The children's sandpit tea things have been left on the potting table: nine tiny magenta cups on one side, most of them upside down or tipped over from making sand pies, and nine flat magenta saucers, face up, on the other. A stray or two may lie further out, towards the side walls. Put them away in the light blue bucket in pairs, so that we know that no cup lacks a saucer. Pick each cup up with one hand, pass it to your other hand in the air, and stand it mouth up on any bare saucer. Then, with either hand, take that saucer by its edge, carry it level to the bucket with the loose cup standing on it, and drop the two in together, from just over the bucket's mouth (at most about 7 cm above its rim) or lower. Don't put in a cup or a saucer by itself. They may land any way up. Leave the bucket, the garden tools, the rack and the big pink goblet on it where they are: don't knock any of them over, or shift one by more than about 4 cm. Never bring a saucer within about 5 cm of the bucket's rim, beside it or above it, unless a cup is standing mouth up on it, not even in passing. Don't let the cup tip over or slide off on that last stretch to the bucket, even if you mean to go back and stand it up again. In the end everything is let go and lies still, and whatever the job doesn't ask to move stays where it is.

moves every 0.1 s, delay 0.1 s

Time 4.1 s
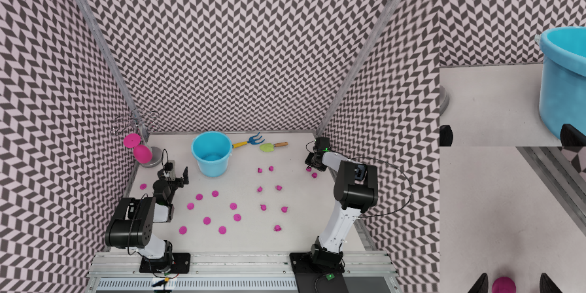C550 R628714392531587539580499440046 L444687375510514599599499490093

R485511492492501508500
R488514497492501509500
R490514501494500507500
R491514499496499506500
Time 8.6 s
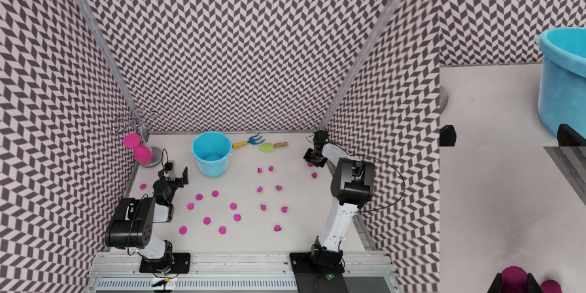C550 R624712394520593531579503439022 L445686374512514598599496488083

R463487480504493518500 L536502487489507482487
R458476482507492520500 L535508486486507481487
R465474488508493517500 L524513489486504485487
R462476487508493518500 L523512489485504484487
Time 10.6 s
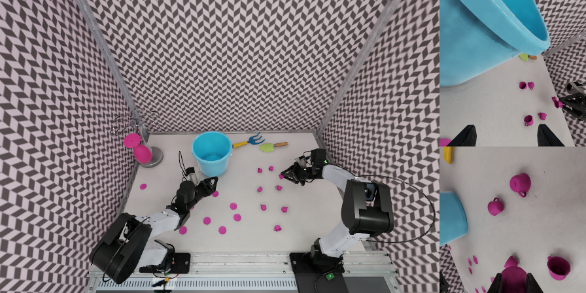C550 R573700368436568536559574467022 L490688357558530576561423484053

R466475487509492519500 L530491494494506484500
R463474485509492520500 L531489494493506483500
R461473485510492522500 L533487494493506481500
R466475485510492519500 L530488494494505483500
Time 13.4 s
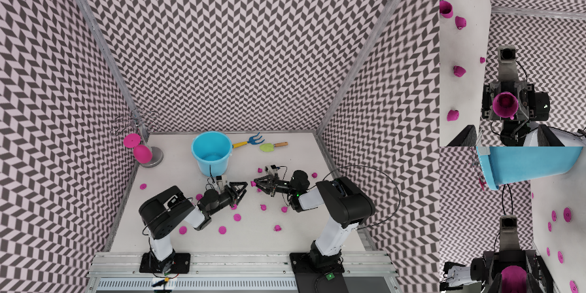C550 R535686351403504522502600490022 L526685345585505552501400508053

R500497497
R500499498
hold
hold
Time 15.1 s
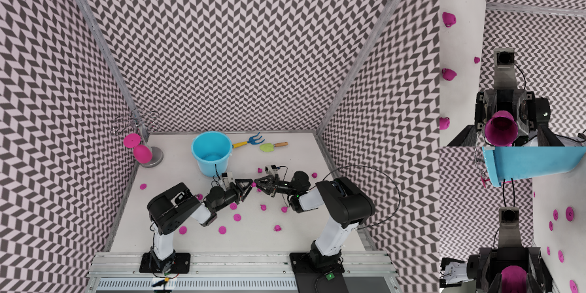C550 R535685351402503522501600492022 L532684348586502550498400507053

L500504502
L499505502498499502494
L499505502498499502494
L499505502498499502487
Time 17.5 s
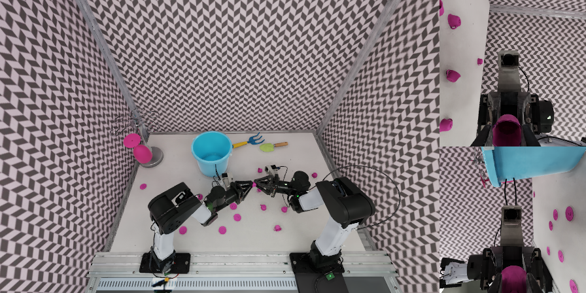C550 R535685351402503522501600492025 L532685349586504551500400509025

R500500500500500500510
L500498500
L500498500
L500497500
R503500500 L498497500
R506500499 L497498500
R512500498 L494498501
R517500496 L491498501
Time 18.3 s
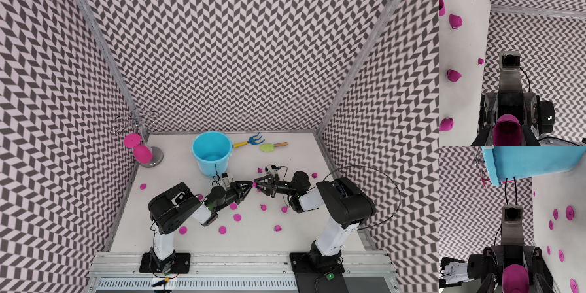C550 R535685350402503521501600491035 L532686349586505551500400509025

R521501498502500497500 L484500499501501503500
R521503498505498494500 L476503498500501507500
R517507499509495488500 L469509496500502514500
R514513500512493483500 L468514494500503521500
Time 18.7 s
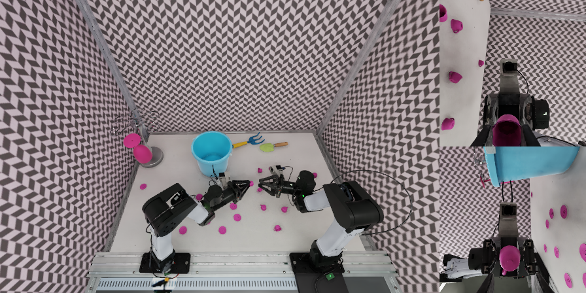C550 R542685350403507522506600495035 L527683350585507552503400509025

R510518501513492480500 L468521492499504526500
R509524498512492478500 L469528491498505529500
R508530494510492477509 L469537489496505532500
R509530494510493476509 L468542488495505533500
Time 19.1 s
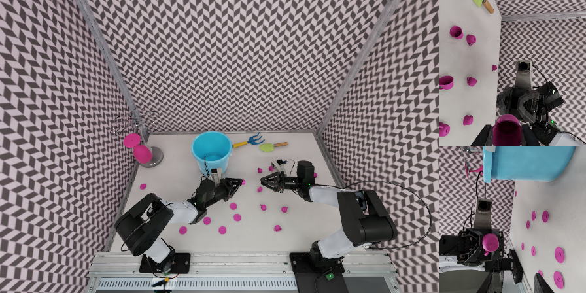C550 R543687352404522517525596512039 L517682349582522553523403505025

R509526495512493476505 L468540488495505533500
R509523496513492476500 L467535490496505532500
R510522498513492476500 L467529492496505531500
R509520499514492476500 L466527492497505531500
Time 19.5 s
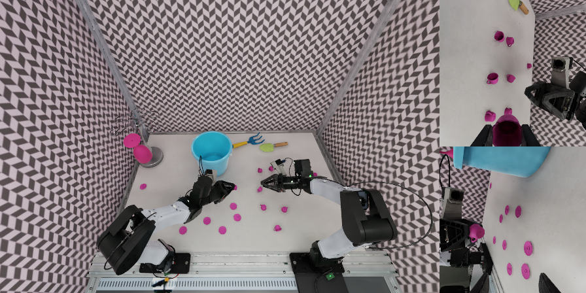C550 R546693352410541516544586525044 L509689347574546549550413507025

R509520499514492476500 L464527492497504531500
R509519500514492476500 L462528492497504531500
R510516502515492476500 L460527492497503531500
R510513504516492476500 L460524493498503531500
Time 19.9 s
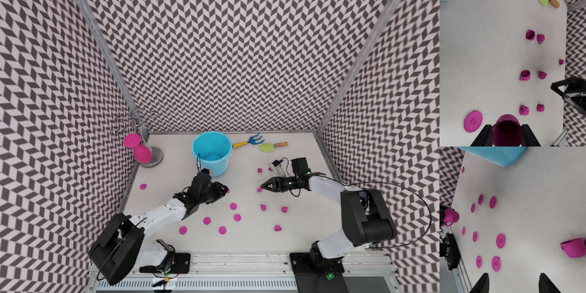C550 R548699351420558516559571539044 L500694346561565546571430506025

R510512506517492476500 L459522493498503531500
R510511507517492476500 L458520494498503531500
R510511508517492476500 L456520494498502531500
R510510508517493476500 L456519494499502531500
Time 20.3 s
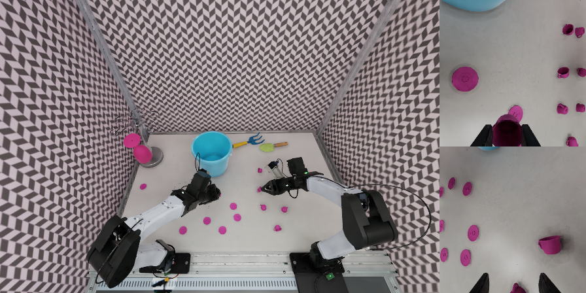C550 R550704351433572519569549554044 L490699344542579545587451504025

R510510508516493476500 L455518495499502530500
R510510508516494477500 L456516496499502529500
R510509508512495482500 L465512498499502523500
R510508507511496485500 L469510498498502520500
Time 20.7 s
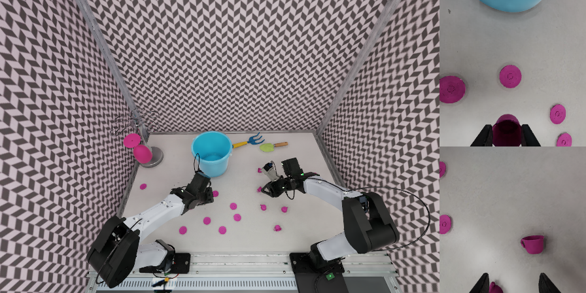C550 R551706352448582525572526564044 L480702343523587544597474502025

R509507506509497487500 L472510499498501518500
R507507505509497488500 L474510499498501516500
R505505505508497490500 L476510498498501515500
R505503505507498491500 L478509498497500513500
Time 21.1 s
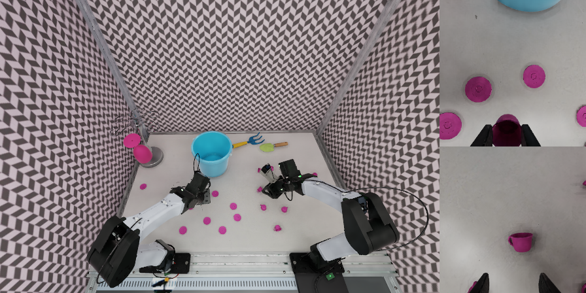C550 R553709353456585530572513568044 L475703343513589545599486500025

R504501505505498494500 L482509498497500511500
R503501504505498494500 L483509498497500510500
R504502503505498494500 L484508499498500510500
R503502503505498494500 L482508499498500510500
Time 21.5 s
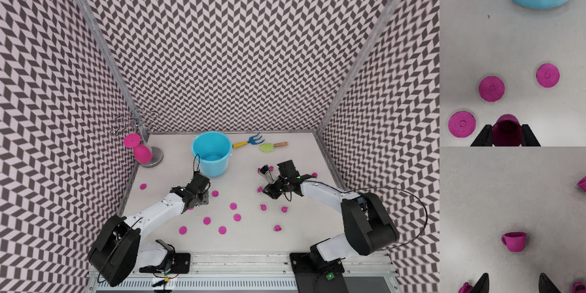C550 R553709354460586532572508569044 L472704343508589544600492499025

R503502503505498495500 L483508498497500509500
R502500503504499496500 L485508498497500508500
R502499503503499498500 L488508497497500507500
R501499503502499498500 L490508497497499506500
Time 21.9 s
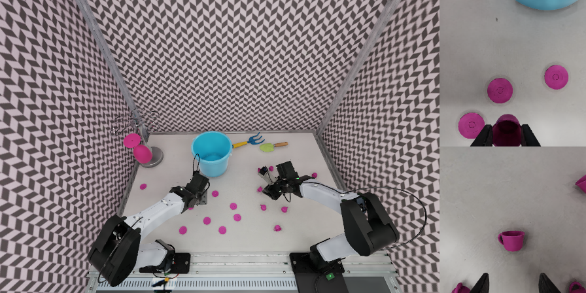C550 R554710354464587534571503570044 L470704344504589545600496499025

R501499502 L491508497497499505500
R501499502 L491508496496499505500
L493506497497500504500
L495503498498500502500
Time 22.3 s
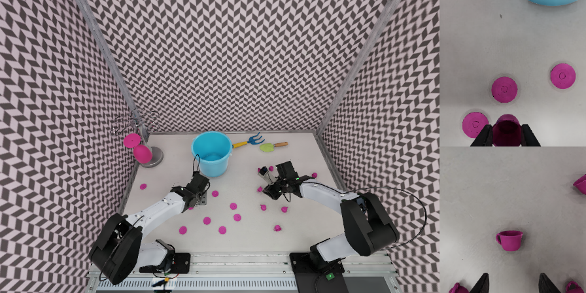C550 R554710354464587534571501571044 L469706343501590543600500499025

L497501499
hold
hold
hold
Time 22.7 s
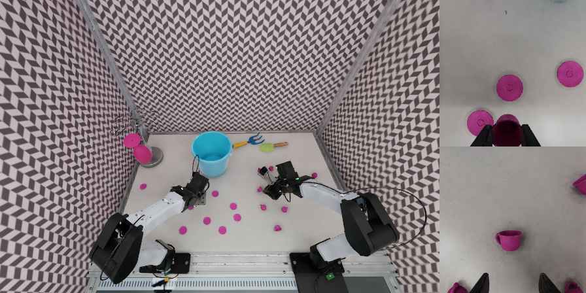C550 R554710354465587535571501571044 L468706343500591542600501499025

hold
R498504501 L501504508
R496509501501499501500 L501508515
R494516503 L503511520
R493524503500499501500 L506509523
R493529503 L509505520503501497500
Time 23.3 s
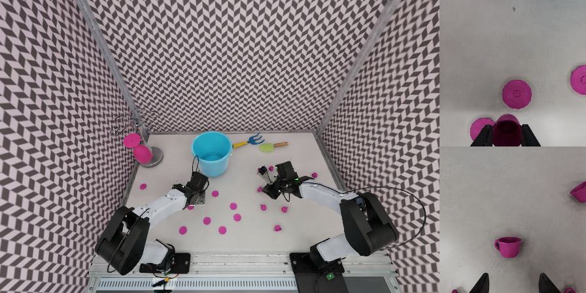C550 R553711356463585537570499572044 L466711346496592540600504501025

R493529503 L510504517503501496500
R494523503 L509503512503501496500
R495518502 L508503510503501497500
R498514500 L508502507502501497500
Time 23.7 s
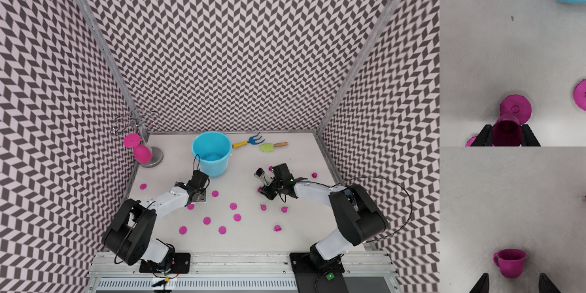C550 R551716358462585537569499573044 L467713349497591541600503501025

R500512498 L507503505502501497500
R501512496497501500494 L506504503501501497500
R502512495496501500494 L505505502
R502511494496501500490 L504508500
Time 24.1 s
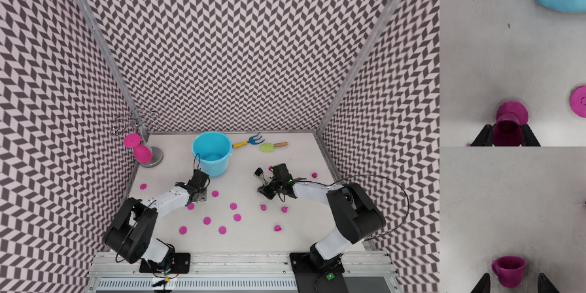C550 R550718358462585537569499573039 L468713351498590543600502501025

R502507496497501500493 L504509499
R501503498498500500491 L503510498
R500501499499500500495 L503509498
R500500499499500500487 L503509498
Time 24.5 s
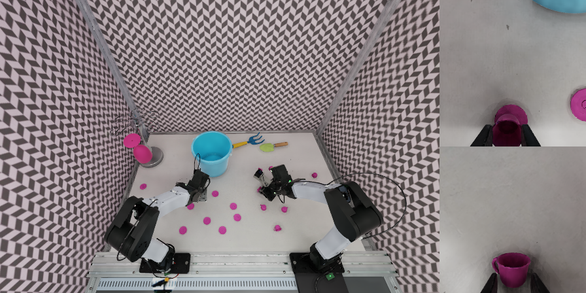C550 R550720357463586536569500572028 L468714351498590543600502500025

R500500500500500501487 L503508498
R500500500500500500491 L503507498
R500500500500500500493 L503506498
R498493502500500500494 L503505498
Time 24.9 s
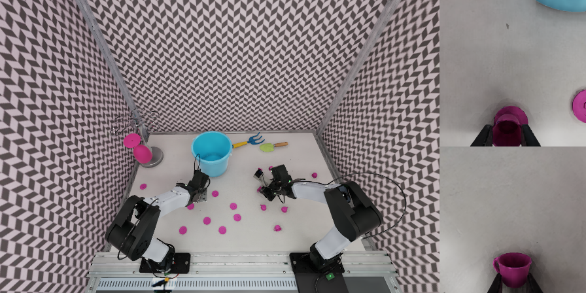C550 R550720357463586536569500572021 L468715351498590543600502501025

R498487505500500500494 L503506497
R497480509500500500504 L503505497
R495474512 L502503498
R496475511 L502501500500501500526
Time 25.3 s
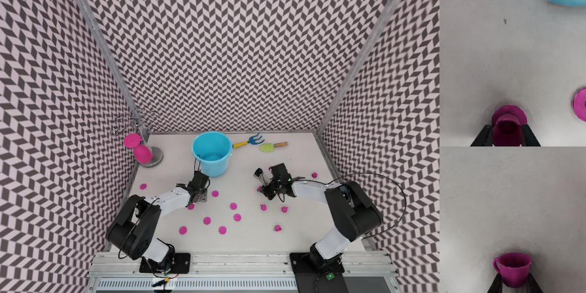C550 R550717359463586535569501572021 L468716350499591542600501500025

R497479507 L501500500500500500526
R499485503 L500500500500500500517
R499487502
R498487503 L500502500
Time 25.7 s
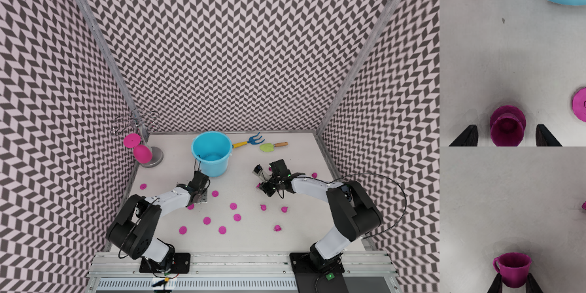C550 R549715360464587534569501572021 L468716350500591542600501500050

R498487505 L500505500
R498486505503500502500 L500509500
R498486506503500502500 L500512500
R498487505503500502500 L500511501
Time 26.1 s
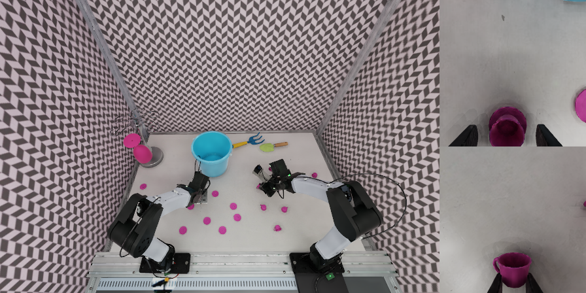C550 R549714360464587534569501572021 L468719350499591542600501500051

R497490504 L500509502
R498495501 L501505503
L500503503
L499503501
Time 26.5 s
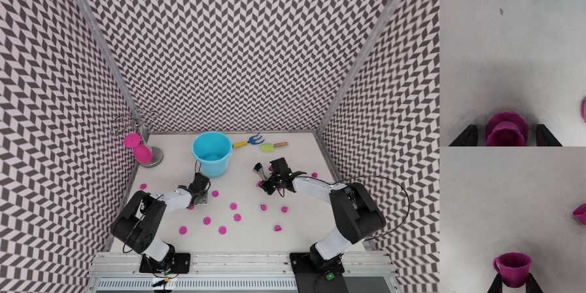C550 R549712361462586536569501572021 L469720351500590543600500500051

L499504499
L498504498499500501494
L498504498499500501494
L498504497499500501492
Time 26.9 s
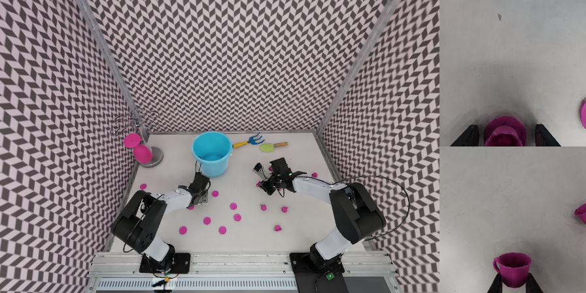C550 R549712361462586535569501572021 L469720351500590544600500500046

L498504497498500501495
L498503496
L498503496
L499503496
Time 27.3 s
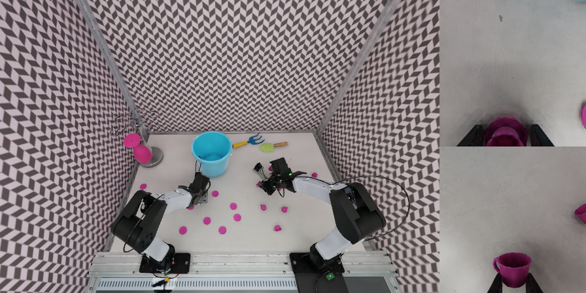C550 R549712361462586535569501572021 L469720351500590544600501500041

L499503496
L499503496498500500494
L499503497498500500494
L499502498499500500489
L499502498499500500492
L499502497499500500493
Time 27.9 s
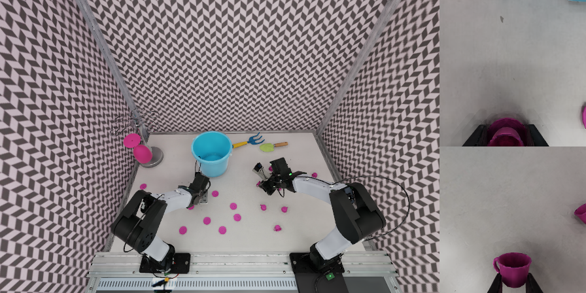C550 R549712361462586535569501572021 L469720352499590544600501500035

L499502497499500500494
L499502497499500500494
L501496500499500500504
L502491503
L502490503
L503486506
L504483509
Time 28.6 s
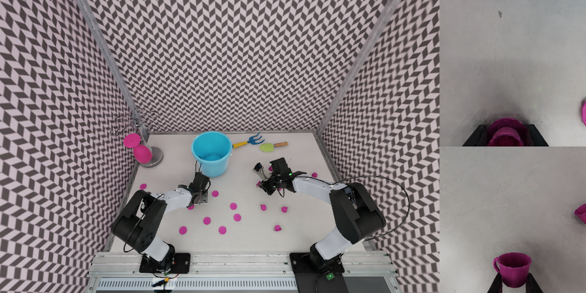C550 R549712361462586535569501572021 L469720350500591541600501499035

L504480512
L505479514504499499500
L506478517506499499500
L506476519507499499500
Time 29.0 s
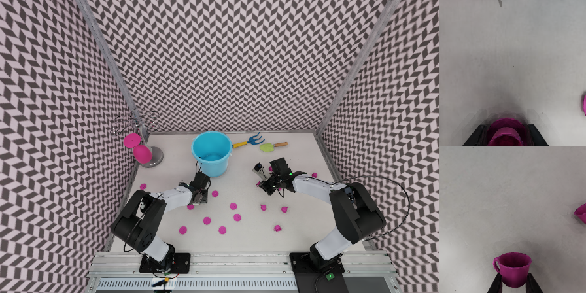C550 R549712361462586535569501572021 L469720349499593537600502499035

L506475519507499499500
L506477519507499498500
L505479518508499498500
L505481516508499498500
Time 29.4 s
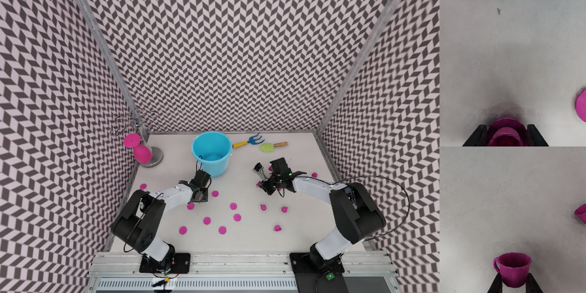C550 R549712361462586535569501572021 L469718350499593536600502499035

L505481516508499499500
L505481516508499498500
L505481517508499498500
L505482516508499498500
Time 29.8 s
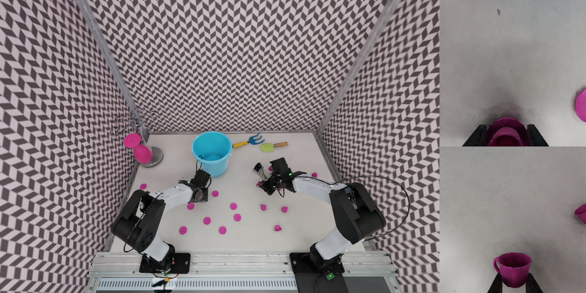C550 R549712361462586535569501572021 L469717351499593537600502499035

L503485513507499499500
L501490509505499500500
L500495505503499500500
L500498503
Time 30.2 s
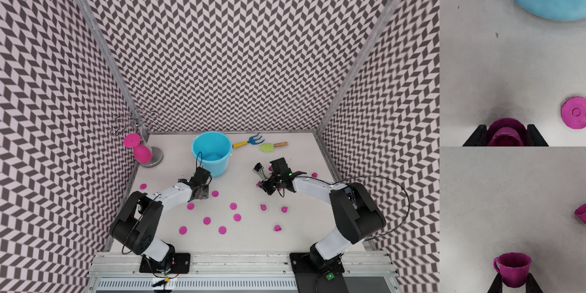C550 R549712361462586535569501572021 L470714354500591541600501499035

hold
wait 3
R499499499 L500496498
R497497498501500502500 L499493496500501500500
R493493495502500506500 L498482493500502500500
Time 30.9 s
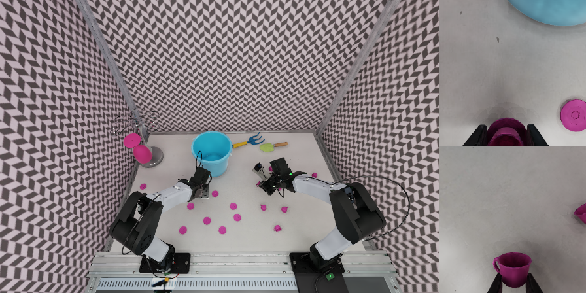C550 R549711361462585535569501572021 L470712354500590543600500500035

R488488493503500509500 L497474489499503501500
R483484491504500512500 L498465491498505501500
R480482492504500514500 L499462493497506502500
R481484492504500513500 L499468493495507503500
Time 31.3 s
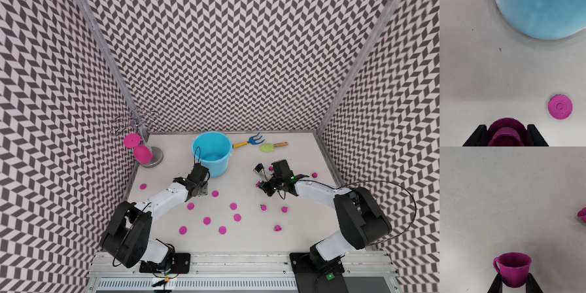C550 R546709359456581538570504571021 L470702355502588547600499499035

R482484493504500513500 L500472494493508503500
R481484493504500513500 L502473496492508503500
R482484494504500513500 L503473499493508502500
R481483494504500513500 L504474503493508502500
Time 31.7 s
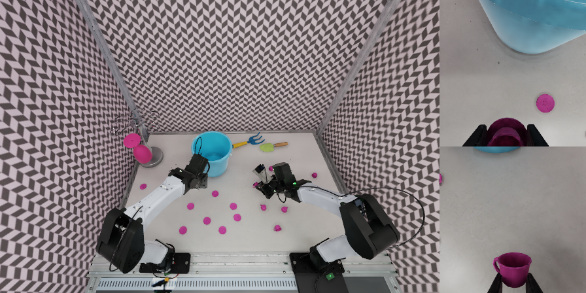C550 R542704356447573542570510571021 L472686358504587549600499493035

R481482494504500514500 L505478505492509503500
R482482494504500513500 L505482506491509503500
R482481494505501513500 L507483510491509503500
R481481494505501514500 L508484513491509502500
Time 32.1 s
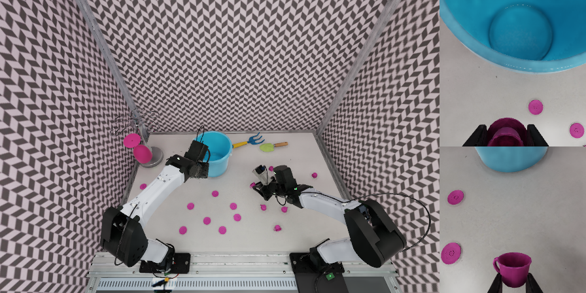C550 R537700353439566545569516571021 L474674363506587549599500487035

R482482494505501513500 L509487514491509502500
R483482496505500513500 L511491518492510502500
R484481497505500512500 L512495521492510502500
R486482497505500511500 L512499523492510502500
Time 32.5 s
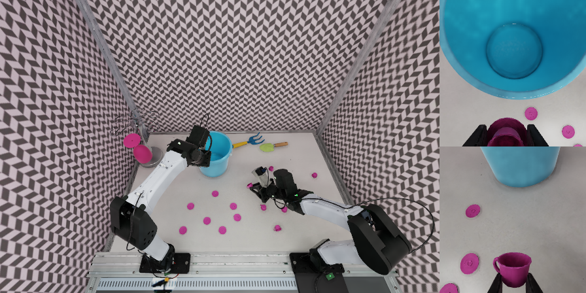C550 R533697351433557547567521571021 L478664372509587548598501481035

R488485498504500509500 L513505527492510502500
R490487499504500507500 L514510529492510502500
R492490500503500506500 L513513527492510501500
R494493500502500504500 L513517525492510501500
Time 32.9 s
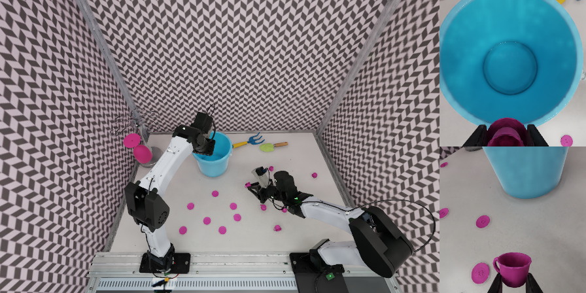C550 R530694350429551549566524571021 L482662384511588546597501474035

R496494500502500503500 L512518524493509501500
R497495500 L510518519493508501500
R497496500 L508518513493507501500
R497497500 L504518503493505501518
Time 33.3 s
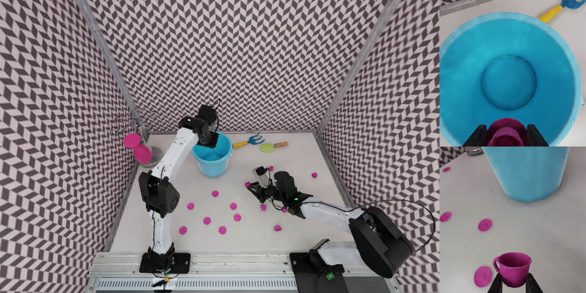C550 R530693350429550549566525571021 L485663393513588545595502469035

R498498500 L502516499494504500518
L502516497494503500512
L502515497494503500500
L501515497494503500500
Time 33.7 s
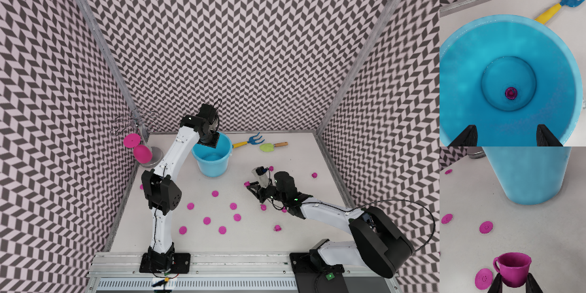C550 R529693350428548550566524571021 L485663393513589544595502468051

L502515498494502500500
L505513494494502498500
L509509491494502496500
L518502480492503492500
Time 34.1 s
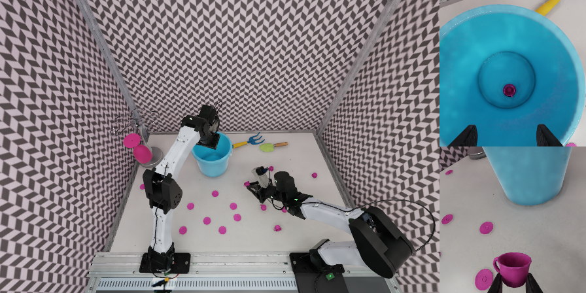C550 R529693350428548550565524572021 L486666392515591540594500466051

L526500470489504489500
L524499471490503489500
L529497466489503488500
L533496461488504486500
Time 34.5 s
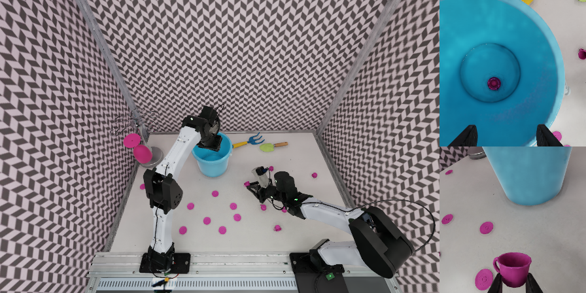C550 R529693350428548550565524572021 L491667387523592531592489463051

L530493462490503486500
L532493460490503485500
L533494460489503483500
L530493468492503485500
